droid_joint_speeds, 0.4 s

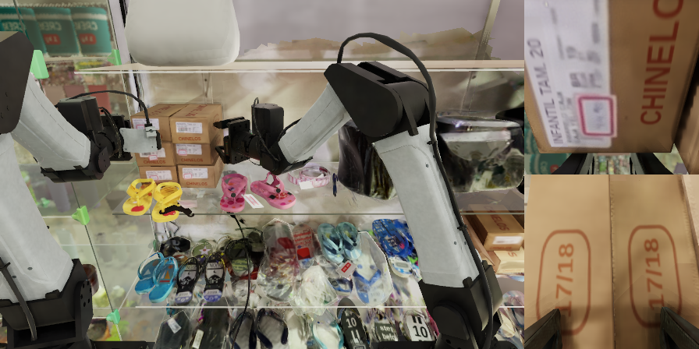R joints 36 122 75 46 -10 90, 474 116 126, 69 72 -1, -1 0 -100, 63. L joints 12 82 34 47 10 90, 429 331 157, 100 3 -1, -1 0 -100, 25. Camera -250 -3 336, 91 1 -41, 0 -100 -1

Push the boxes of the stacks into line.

[-0.06, -0.13, -0.19, 0.07, -0.03, -0.02, 0.43, 0.15, -0.08, -0.07, -0.02, 0.15, 0.00, 0.76]
